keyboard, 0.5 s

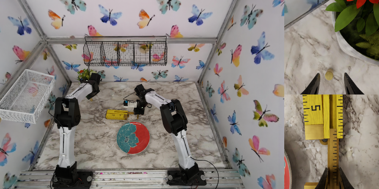R -47 848 526, -40 92 2, 10 2 100, 18. L -398 808 666, -49 78 39, 64 1 77, 44. Camera 884, 0 77 63, 100 0 0

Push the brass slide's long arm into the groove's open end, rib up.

R> a2 x1 L> x1
